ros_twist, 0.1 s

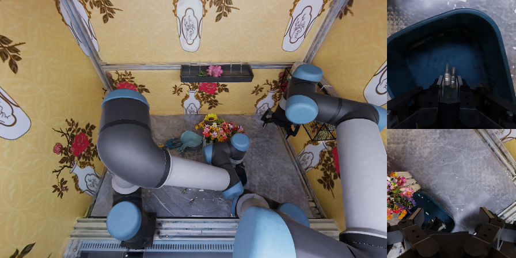R 329 -310 317, -1 -1 -100, -67 -74 1, 85. L 264 -142 55, 0 0 -100, 28 96 1, 19. Camera -120 36 880, 64 2 -77, 1 -100 -2

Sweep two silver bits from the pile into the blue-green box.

right_twist: {linear: {x: 0.000, y: 0.000, z: 0.000}, angular: {x: 0.00, y: 0.00, z: 0.00}}
right_gripper: {position: 0.085}
left_twist: {linear: {x: 0.000, y: -0.001, z: -0.013}, angular: {x: 0.00, y: 0.00, z: 0.00}}
left_gripper: {position: 0.003}
